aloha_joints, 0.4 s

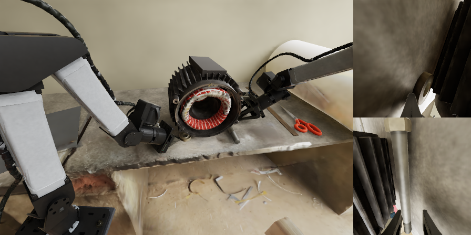R joints 18 137 100 -39 -54 19, 419 -116 19, -12 82 -57, 6 -56 -82, 30. L joints -36 102 29 35 11 -82, 295 145 -2, 50 -61 -61, 40 -46 79, 0. Camera -136 112 417, 80 6 -59, 5 -100 -3
[-0.628, 1.779, 0.498, 0.610, 0.198, -1.432, 0.00, 0.323, 2.391, 1.744, -0.674, -0.945, 0.325, 0.32]

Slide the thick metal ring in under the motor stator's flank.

[-0.604, 1.671, 0.388, 0.617, 0.211, -1.418, 0.00, 0.323, 2.391, 1.744, -0.674, -0.945, 0.326, 0.00]
